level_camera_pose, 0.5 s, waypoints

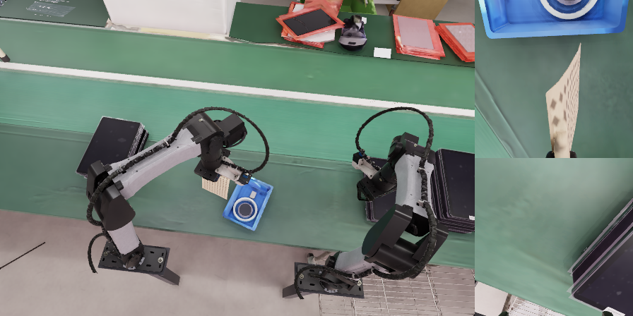R 432 796 328, 0 100 0, 92 0 40, 58. L -51 741 368, 4 100 7, -45 8 -89, 8. Camera 931, 2 87 49, 100 -2 0
R608699332500600500592500540058 L487685342504600507455508411008

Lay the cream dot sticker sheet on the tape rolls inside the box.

L501683331503600509458509410000
